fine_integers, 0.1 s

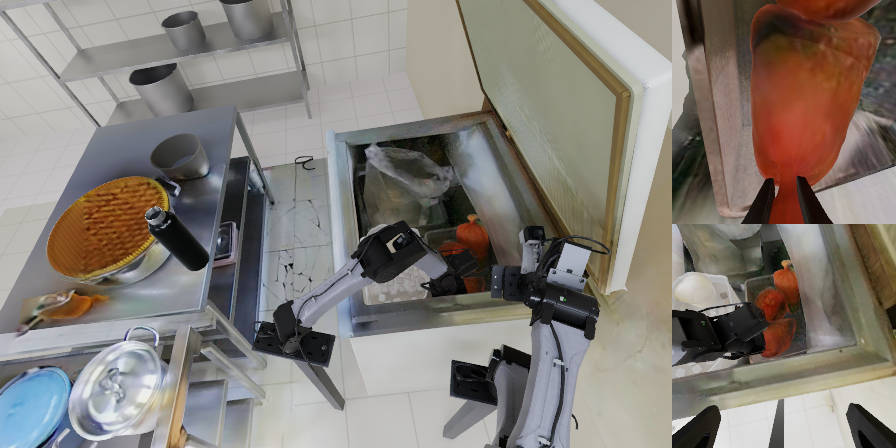R 193 -253 529, 63 8 -77, 12 -99 0, 92. L 292 -157 163, 10 -27 -96, 30 -91 29, 17. Camera -220 -49 1243, 55 25 -80, 24 -96 -14
19301,-25308,52861,-29124,-1710,-10423,9200,29194,-15741,16282,28131,4600,776,1717

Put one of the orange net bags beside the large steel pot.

19324,-25317,52861,-29121,-1726,-10428,9200,29193,-15740,16280,28132,4600,775,56
